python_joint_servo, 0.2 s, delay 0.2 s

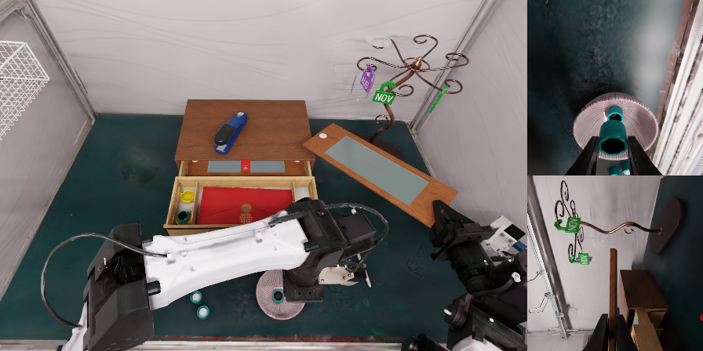R joints -37 33 15 13 -43 84, 266 -365 218, 99 8 -8, -7 -6 -100, 6. L joints -69 124 111 -76 0 20, 150 -90 101, 0 -1 -100, -100 -1 0, 25. Camera -20 -4 688, 61 -3 -79, 0 -100 3
right.servo_j([-0.649, 0.581, 0.256, 0.232, -0.750, 1.464])
right.gripper.move(0.006)
left.servo_j([-1.202, 2.162, 1.934, -1.323, 0.003, 0.351])
left.gripper.move(0.025)

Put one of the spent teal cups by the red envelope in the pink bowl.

right.gripper.move(0.000)
left.servo_j([-1.202, 2.162, 1.919, -1.316, 0.000, 0.350])
left.gripper.move(0.014)
